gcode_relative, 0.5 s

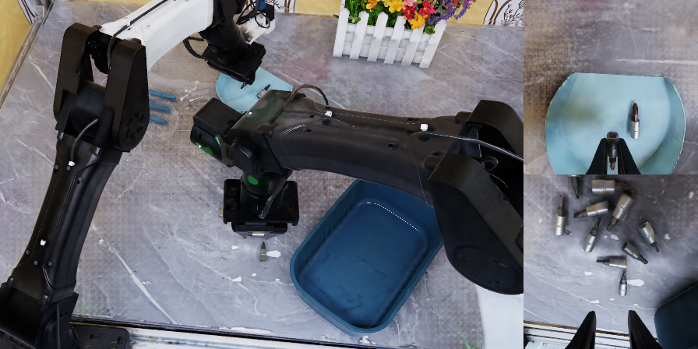R 187 36 68, -7 7 -99, 10 -99 -8, 29. L 521 87 42, 21 -25 -94, -51 -85 11, 10. Camera -118 -4 726, 52 5 -85, 9 -100 -1

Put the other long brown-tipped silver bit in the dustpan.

T1 G91 G1 X-1.6 Y-1.0 Z-17.7 A-1.3 B0.7 C-0.1 S28.7
T2 G91 G1 X-0.7 Y0.6 Z-8.4 A0.1 B0.3 C0.1 S0.0
